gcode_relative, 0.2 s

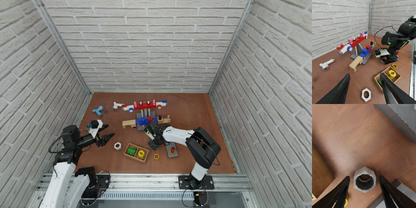R 229 -68 23, 17 17 -97, 73 -69 1, 64. L 218 198 227, 63 -72 -28, -75 -66 -1, 64. Camera -140 -73 889, 64 1 -77, 1 -100 0

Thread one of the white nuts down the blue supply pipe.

T1 G91 G1 X0.0 Y0.0 Z0.0 A0.0 B0.0 C0.0 S63.6
T2 G91 G1 X0.0 Y0.0 Z0.0 A0.0 B0.0 C0.0 S63.8
